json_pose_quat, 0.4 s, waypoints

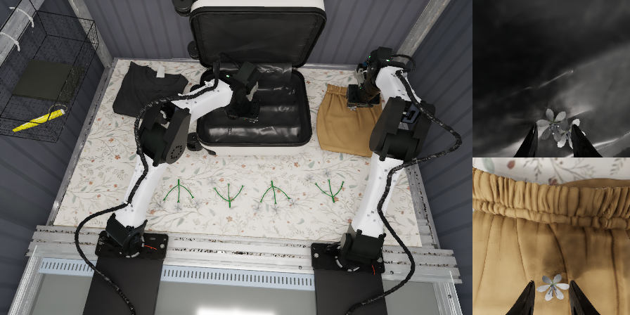R 532 -385 46, 29 1 -96, 0 -100 -2, 34. L 456 -13 44, 28 -28 -92, -27 -94 21, 34. Camera -144 1 862, 47 2 -88, 6 -100 0
{"right": {"position": [0.532, -0.385, 0.046], "rotation": [0.007, -0.989, 0.002, -0.149], "gripper": 0.034}, "left": {"position": [0.456, -0.013, 0.044], "rotation": [0.127, 0.973, -0.116, 0.157], "gripper": 0.034}}

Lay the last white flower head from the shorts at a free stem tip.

{"right": {"position": [0.531, -0.387, 0.038], "rotation": [0.006, -0.989, 0.004, -0.146]}, "left": {"position": [0.463, -0.011, 0.036], "rotation": [0.118, 0.972, -0.113, 0.167]}}
